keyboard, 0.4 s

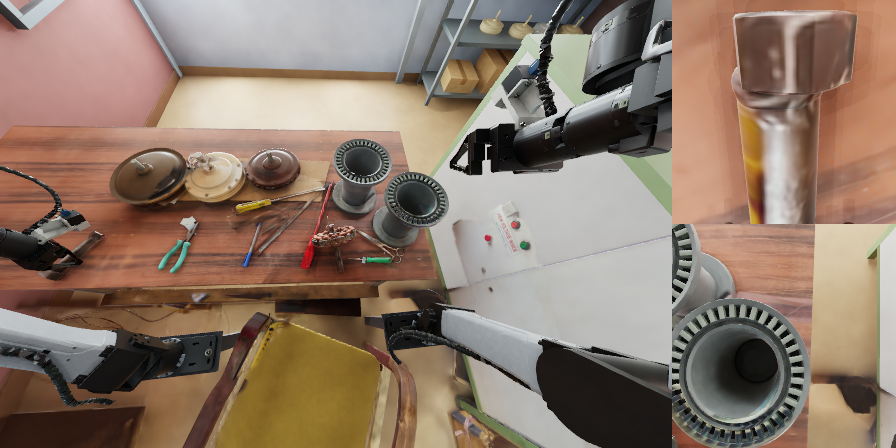R 274 272 252, -6 89 46, 100 2 9, 93. L -701 567 142, 1 100 -1, 90 -2 -44, 46. Camera 588, 4 91 42, 100 -5 0

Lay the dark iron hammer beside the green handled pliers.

L> a1 w1 x43
